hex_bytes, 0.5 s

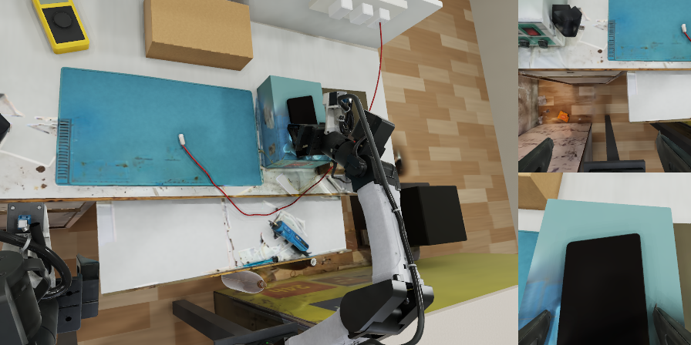R 492 686 284, -12 78 62, 98 1 18, 92. L -34 528 -27, -2 89 45, 100 -1 8, 92. Camera 782, 45 87 20, 89 -46 0

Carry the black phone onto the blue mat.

80480380A800800800733800800800800800800000
